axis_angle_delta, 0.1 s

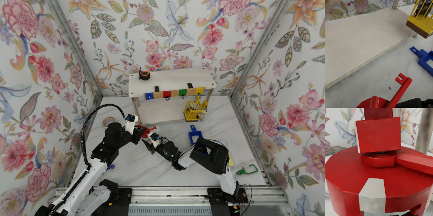R 285 131 124, 64 77 -3, 77 -64 2, 51. L 287 151 224, 70 -59 -39, -57 -80 19, 35. Camera -110 31 878, 64 1 -77, 0 -100 -1

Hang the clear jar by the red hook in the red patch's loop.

right position: 0.0 0.0 0.0; rotation: 0.44 -0.29 -0.85 0.2; gripper: 1.1
left position: 0.0 0.1 -0.6; rotation: 0.30 0.94 0.16 0.3; gripper: 3.6
